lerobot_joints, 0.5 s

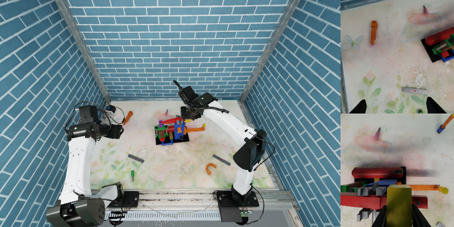R joints 37 107 111 -67 12 29, 381 -61 242, 47 9 -88, 11 -99 -4, 30. L joints 14 64 70 -62 17 22, 278 321 260, 59 -15 -79, -25 -97 0, 74. Camera -123 35 861, 64 0 -77, 0 -100 -1
{"right_j1.pos": 37.3, "right_j2.pos": 107.0, "right_j3.pos": 110.8, "right_j4.pos": -66.6, "right_j5.pos": 12.4, "right_j6.pos": 28.8, "right_grip.pos": 32, "left_j1.pos": 13.5, "left_j2.pos": 63.7, "left_j3.pos": 70.2, "left_j4.pos": -61.7, "left_j5.pos": 16.6, "left_j6.pos": 22.4, "left_grip.pos": 79}

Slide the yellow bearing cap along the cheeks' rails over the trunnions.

{"right_j1.pos": 38.1, "right_j2.pos": 107.6, "right_j3.pos": 110.4, "right_j4.pos": -65.2, "right_j5.pos": 12.8, "right_j6.pos": 29.0, "right_grip.pos": 0, "left_j1.pos": 13.5, "left_j2.pos": 63.8, "left_j3.pos": 70.2, "left_j4.pos": -61.8, "left_j5.pos": 16.5, "left_j6.pos": 22.5, "left_grip.pos": 80}
